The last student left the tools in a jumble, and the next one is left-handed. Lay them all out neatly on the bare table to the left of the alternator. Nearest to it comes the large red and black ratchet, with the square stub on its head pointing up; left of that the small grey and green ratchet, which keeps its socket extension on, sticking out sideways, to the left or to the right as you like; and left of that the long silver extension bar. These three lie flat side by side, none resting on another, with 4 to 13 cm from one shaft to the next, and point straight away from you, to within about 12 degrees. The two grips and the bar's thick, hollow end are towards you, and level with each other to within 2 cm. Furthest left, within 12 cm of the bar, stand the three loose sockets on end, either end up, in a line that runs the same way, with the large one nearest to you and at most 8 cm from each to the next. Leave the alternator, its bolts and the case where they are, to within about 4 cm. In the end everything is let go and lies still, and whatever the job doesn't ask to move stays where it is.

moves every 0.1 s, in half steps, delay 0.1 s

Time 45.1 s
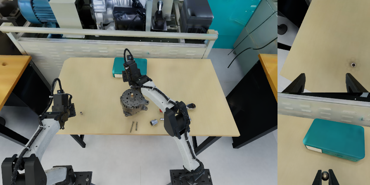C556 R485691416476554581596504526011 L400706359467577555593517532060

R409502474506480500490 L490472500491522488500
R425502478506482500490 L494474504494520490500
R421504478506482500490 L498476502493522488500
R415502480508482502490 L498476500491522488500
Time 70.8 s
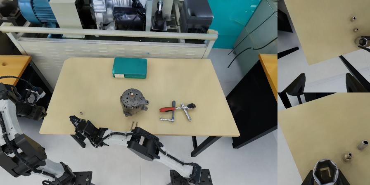C556 R413732343429552548556500583033 L378691345511594531595499469060

R500500500500500502514
hold
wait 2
R514476491
R527454483
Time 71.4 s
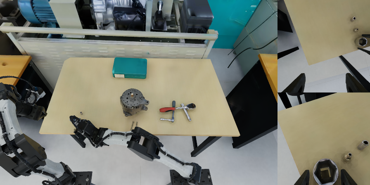C556 R413732343429552548556500583047 L378691345511594531595499469060

R553426473496508500500
R563378471496514504500
R575380478490528504500
R586404490486540503500
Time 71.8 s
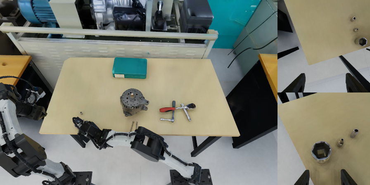C556 R422724339432554550559499581047 L378691345511594531595499469060

R600446499484550499500
R612482505482556493500
R590498502484544491500
R590488502486544495500
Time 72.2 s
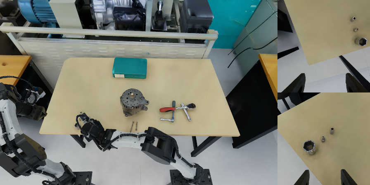C556 R434719339445558560575503566047 L378691345511594531595499469060

R596476501490546496500
R590472500492540496500
R592464502494542498500
R600464503494544498500
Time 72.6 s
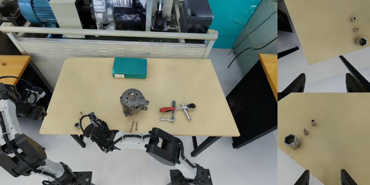C556 R444717340457560567586505551047 L378691345511594531595499469060

R600472501496542496500
R606470501496542496500
R612470501498544498500
R614472501498542496500
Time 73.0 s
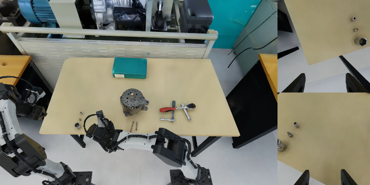C556 R456714341470561573594506535047 L378691345511594531595499469060

R616468505498542496500
R620466506498542496500
R626468506498544496500
R604476505500534494500
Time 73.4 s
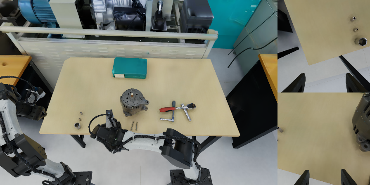C556 R468710340481562576598507519047 L378691345511594531595499469060

R607478511498536492500
R615478513496536492500
R631476514492540490500
R615474511494534492500
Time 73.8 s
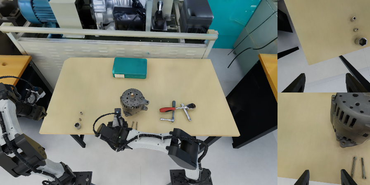C556 R479708342492564577600508504047 L378691345511594531595499469060

R615476509494534490500
R620482506489536488500
R635484510487538489500
R614486505489532488500
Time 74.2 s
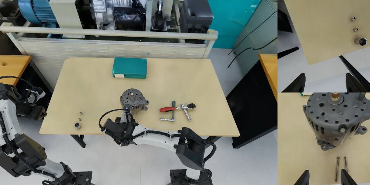C556 R490705345503566575599508489047 L378691345511594531595499469060

R612486503489532488500
R612488501487532489500
R624488506485536489500
R633482510488540491500
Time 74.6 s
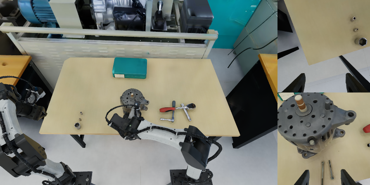C556 R500703348513568572597507477047 L378691345511594531595499469060

R631484508488540491500
R624488504488538491500
R622492506487540489500
R620492506489542488500
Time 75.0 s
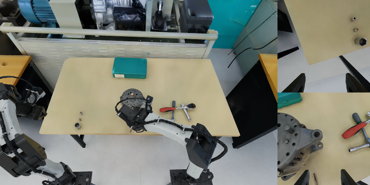C556 R517702354528570566590505456047 L378691345511594531595499469060

R612490505492538490500
R609488509494540490500
R607488513496544490500
R592488508496538490500
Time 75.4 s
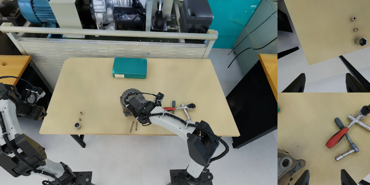C556 R530702359540571558579505439047 L378691345511594531595499469060

R593496514495542488500
R595506516491546486500
R580504508491538484500
R580506506491542484500
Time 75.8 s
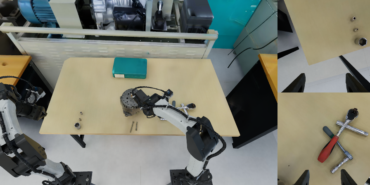C556 R540703365551571549565506424047 L378691345511594531595499469060

R582508506491546486500
R589516514491552486500
R601524511491558486500
R596528503489556486500
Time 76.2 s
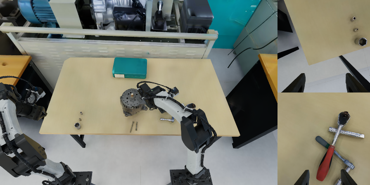C556 R549707371560571536546506411047 L378691345511594531595499469060

R586526498489552486500
R570516489487542487500
R555518477487532487500
R545518472485524487500
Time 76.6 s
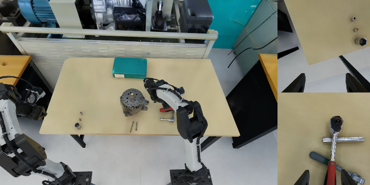C556 R558713376567571523526507404047 L378691345511594531595499469060

R539518470485520487500
R539518472485518489500
R537512472485516489500
R535508472485514489500
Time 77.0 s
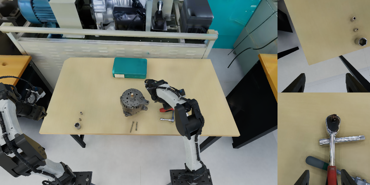C556 R559717376568570519520507402047 L378691345511594531595499469060

R533508474485512489500
R531510475483512489500
R531508477486512491500
R529504475486510491500
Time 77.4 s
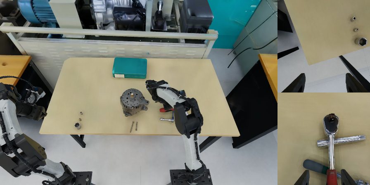C556 R561720376570570516516506401047 L378691345511594531595499469060

R527498473486508491500
R525496473486506491500
R523496473486506491500
R523496473486506491500
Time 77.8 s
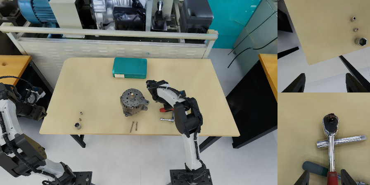C556 R562720376570570515515507401047 L378691345511594531595499469060

R523496473486506491500
R519494475486504491500
R513492479488502493500
R509490484490500494500
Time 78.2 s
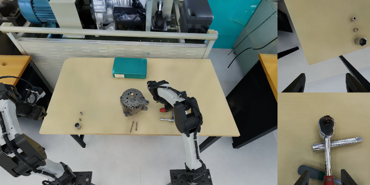C556 R564721374572569511512503401047 L378691345511594531595499469060

R506492490494498496500
R504494494
R502496498
hold
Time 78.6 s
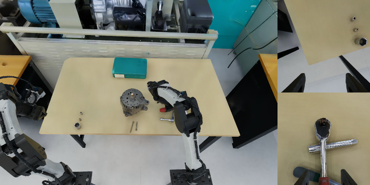C556 R564720373573568509512500401047 L378691345511594531595499469060

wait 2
R512516503500498500493
R522530505500498500493
R526540509
R521538515
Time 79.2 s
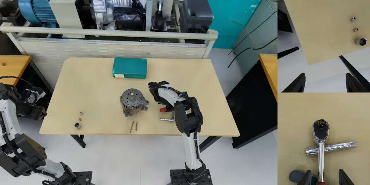C556 R568723372574567506511497401041 L378691345511594531595499469060

R513534519506496502500
R509534518506496502500
R507532516504496502500
R509532514504496502500
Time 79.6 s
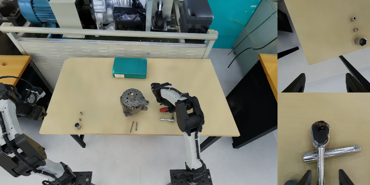C556 R570726373574567507512498401041 L378691345511594531595499469060

R509532512
R509532512
R507530514
R505526512
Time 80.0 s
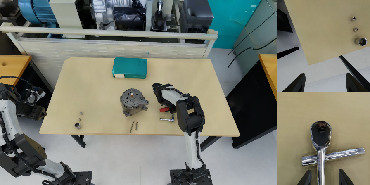C556 R572728374574567508512498401041 L378691345511594531595499469060

R502524508
R498522508
R498520508
R498518508
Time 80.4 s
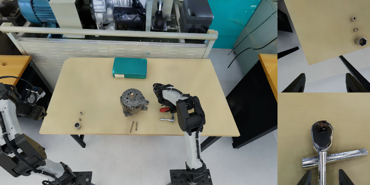C556 R572729374573567508512499401041 L378691345511594531595499469060

R498518506
R498516506
R500514504
R500508502
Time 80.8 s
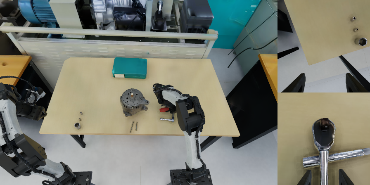C556 R572731375573568510513500401041 L378691345511594531595499469060

hold
hold
hold
hold
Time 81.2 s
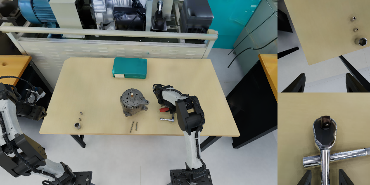C556 R572731375573568510514500401041 L378691345511594531595499469060

R500498500500500500460
R500498500500500500460
R500498500500500500483
R500498500500502500484
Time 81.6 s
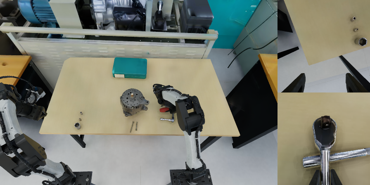C556 R572731375573568510514500401017 L378691345511594531595499469060

R500498500500502500484
R500472500
R500446500
R495416514510500498490
R489386531520498495490
R482372553537494488490
R477366565551492484490
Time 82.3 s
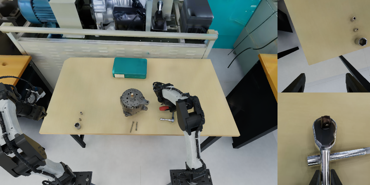C556 R571727378572569511513502401017 L378691345511594531595499469060

R473360571561492479490
R464352582571492479490
R471364571565496483490
R469358574569496485490
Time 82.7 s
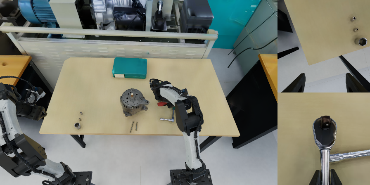C556 R566720385576561525519516403017 L378691345511594531595499469060

R465354572573496485490
R471366561566498489490
R476378549556498491490
R488390535546502494490
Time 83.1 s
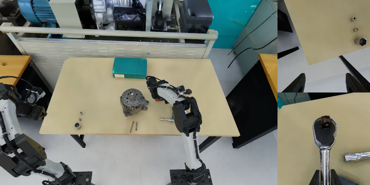C556 R563715391577553535522530407017 L378691345511594531595499469060

R493398526540502494490
R493400524538502496490
R493402524538502496490
R495408522534502496490
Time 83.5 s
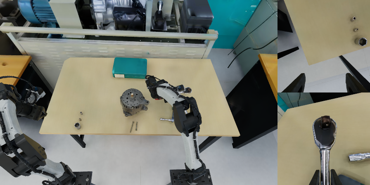C556 R563712392578551537522534408017 L378691345511594531595499469060

R497420514528502497490
R500442508520502497490
R504470502510500498490
R502496500
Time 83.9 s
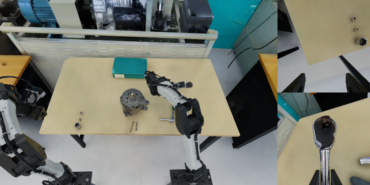C556 R562700395578544543522546414017 L378691345511594531595499469060

R500512500
R500518498
R500518498
R481502515508496496490
